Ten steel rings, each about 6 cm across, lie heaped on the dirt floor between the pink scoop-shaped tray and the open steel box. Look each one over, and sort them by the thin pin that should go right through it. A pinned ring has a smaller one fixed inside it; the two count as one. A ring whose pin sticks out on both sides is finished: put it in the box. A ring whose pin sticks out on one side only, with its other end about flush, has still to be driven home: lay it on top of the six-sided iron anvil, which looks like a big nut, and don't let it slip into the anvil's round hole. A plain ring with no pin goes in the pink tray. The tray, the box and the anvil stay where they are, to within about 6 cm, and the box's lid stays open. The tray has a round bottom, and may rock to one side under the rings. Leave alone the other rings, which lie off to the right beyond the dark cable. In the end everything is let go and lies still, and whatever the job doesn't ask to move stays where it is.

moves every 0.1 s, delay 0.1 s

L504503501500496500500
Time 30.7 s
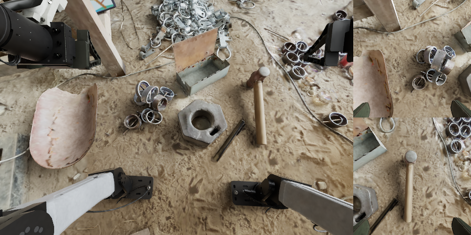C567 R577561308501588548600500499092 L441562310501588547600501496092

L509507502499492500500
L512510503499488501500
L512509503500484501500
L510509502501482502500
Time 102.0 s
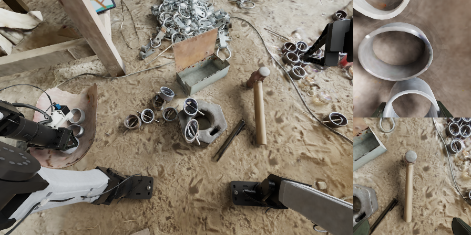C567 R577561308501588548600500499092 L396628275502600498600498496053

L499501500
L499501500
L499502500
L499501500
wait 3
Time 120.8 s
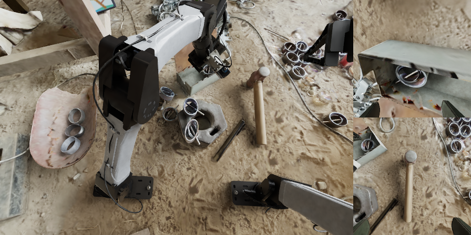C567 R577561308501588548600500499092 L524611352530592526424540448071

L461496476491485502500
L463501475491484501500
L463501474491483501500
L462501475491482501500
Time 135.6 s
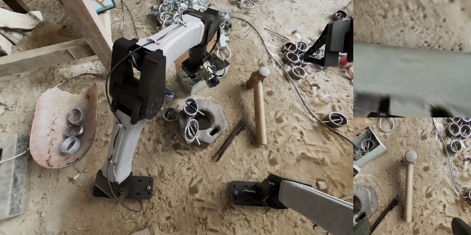C567 R577561308501588548600500499092 L516627351509598516419517444059

L503511497498502501490
L502508497
L500505497
L500504498
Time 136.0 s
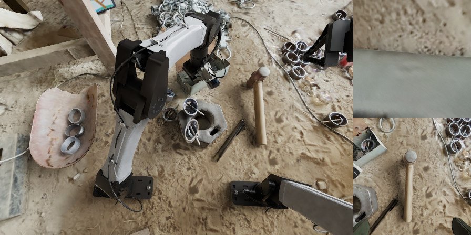C567 R577561308501588548600500499092 L516628350509599514418515445059

L499504498
L500504498
L500504498
L500503498
L500503498
hold
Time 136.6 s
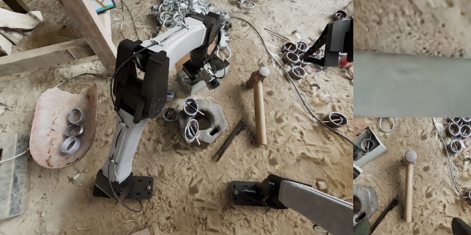C567 R577561308501588548600500499092 L516629350508599513418514445059

hold
hold
hold
L501500500500500500514
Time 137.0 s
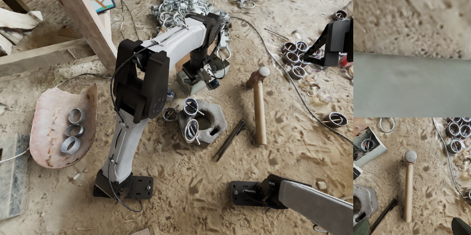C567 R577561308501588548600500499092 L516630350508599513417514445059

L500500500500500500512
L500500501500500500510
L500500501
hold
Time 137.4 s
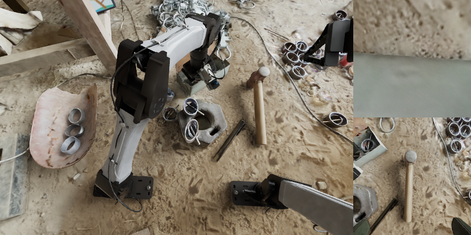C567 R577561308501588548600500499092 L516630350508599513417514445070

hold
L500492501503500498500
L501485501506500496500
L499476499508500494500
L498466498510500493500
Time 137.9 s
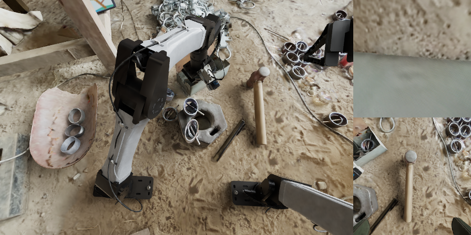C567 R577561308501588548600500499092 L517630350510598516418518446070

L499456499512500491500
L500450500514500490500
L499448500515499490500
L498450499514499490500
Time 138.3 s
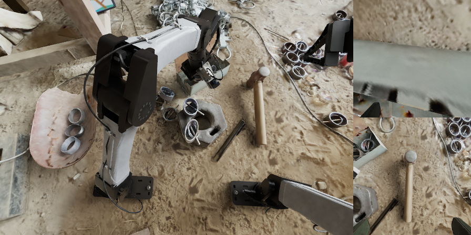C567 R577561308501588548600500499092 L517621351519594529420532449070

L497451497513496489500
L496451495512494488500
L493453492509488486500
L492456491506483483500
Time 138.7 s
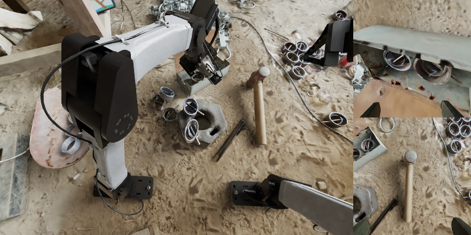C567 R577561308501588548600500499092 L517611351526587541425545452070

L491464489501479483500
L490472489496477483500
L490480489493476484500
L490485489491475484500
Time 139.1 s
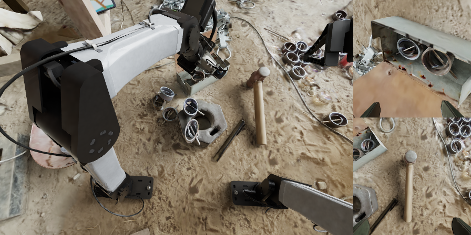C567 R577561308501588548600500499092 L515603348530583547444555439070

L489487488490474485500
L488488488490474486500
L487489487489473486500
L487489487489473487500
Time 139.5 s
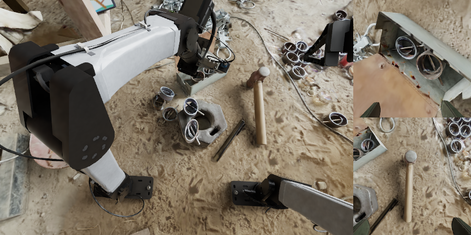C567 R577561308501588548600500499092 L514603345529584545463554424070

L486489487489473487500
L486489488490473487500
L486489488490473487500
L487490487490473488500
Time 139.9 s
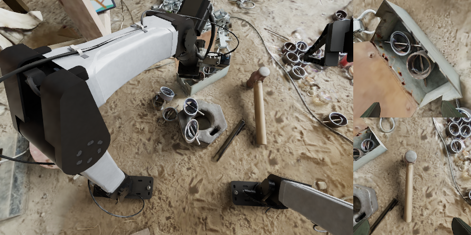C567 R577561308501588548600500499092 L511604341527587542491546411070

L487490487490472488500
L487490488490472488500
L486490488490472488500
L486490488491472488500
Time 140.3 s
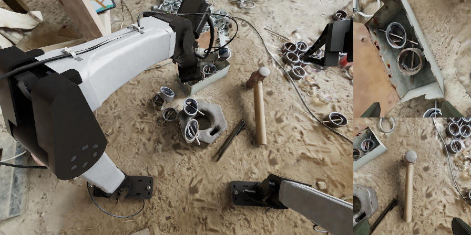C567 R577561308501588548600500499092 L509605338525589539517535408070

L487490487491472489505
L487490488491471489505
L487491488491471490500
L486491488491471490500
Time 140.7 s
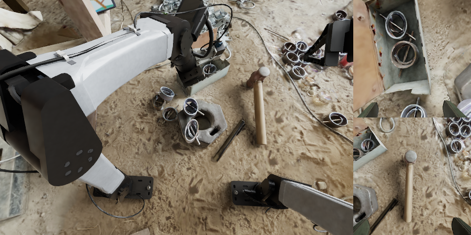C567 R577561308501588548600500499092 L507605334524590536543523413074

L486491488491471490500
L486491488492471490500
L486491488492471491500
L485492488492471491500
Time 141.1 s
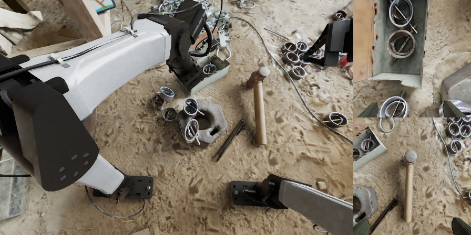C567 R577561308501588548600500499092 L505606331522592532565511425074

L485492489492470491500
L485492489492470492500
L485492489492470492500
L484492489492470492500
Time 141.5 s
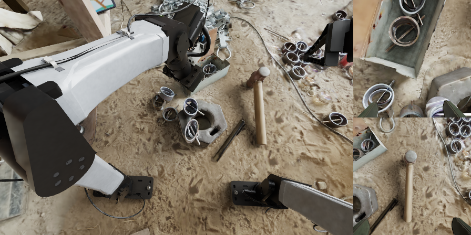C567 R577561308501588548600500499092 L503607327520594528583500444074

L484492489493470492500
L484492490493469493500
L483493490493469494500
L483493490493469494500
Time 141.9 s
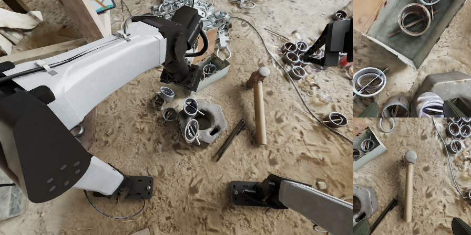C567 R577561308501588548600500499092 L502607324518595525593492464074

L483493490494469494500
L483493490494469494500
L483493489494469494500
L483494489493468495500
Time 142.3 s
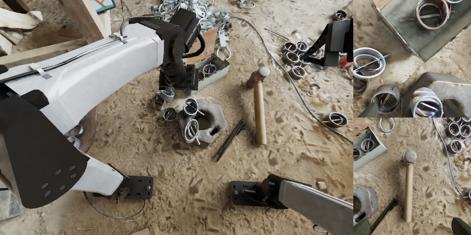C567 R577561308501588548600500499092 L499608321516596522599485495074

L483494489493468495505
L484494490494468496505
L483494490495468496500
L483495490495468496500
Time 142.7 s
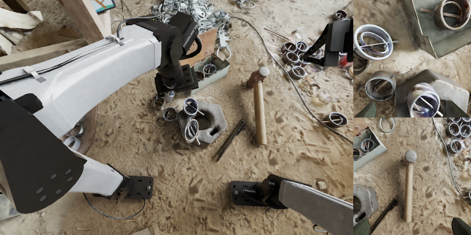C567 R577561308501588548600500499092 L497608318514597518596482520078

L483495489495468497500
L483495490494468497500
L483495490495468497500
L483495490495468498500
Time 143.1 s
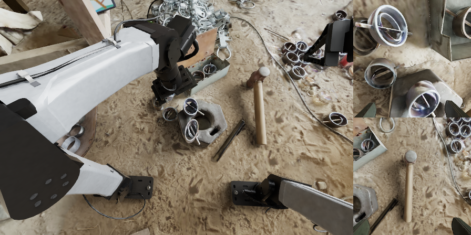C567 R577561308501588548600500499092 L495609315513598515586481547078

L483495489495468498500
L483495490496468498500
L483496489496468498500
L483496489495468499500
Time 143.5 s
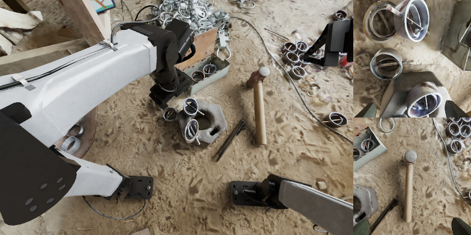C567 R577561308501588548600500499092 L493609312511599512570484570078

L483496489495468499500
L483496489496468500500
L483499489496468500500
L483502489496468500500
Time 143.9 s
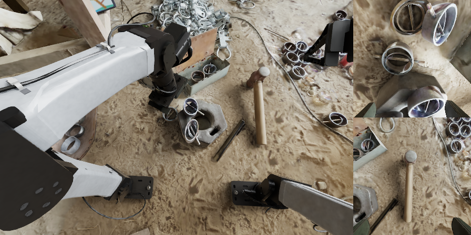C567 R577561308501588548600500499092 L491610308509599508545489589078

L485507493498474500500
L488509496499481501500
L491508498501487500500
L492506500502491500500
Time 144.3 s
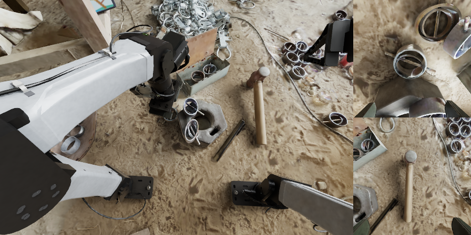C567 R577561308501588548600500499092 L489614306507600505527493596078

L492506500501493501500
L492504501501494501500
L492505501501494501500
L492508500501494501500
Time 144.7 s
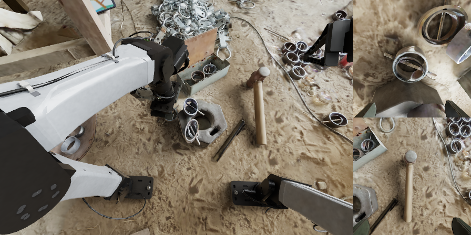C567 R577561308501588548600500499092 L489616306508600506524493597078

L492506500501495501500
L492503500500496502500
L492500500501496502500
L492500501501497502500
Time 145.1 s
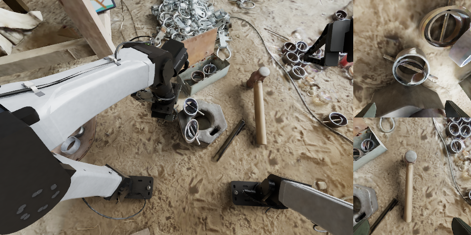C567 R577561308501588548600500499092 L489618305508600506523493597078

L492500501501497502500
L492500501501497502500
L492500501501497502500
L494499501
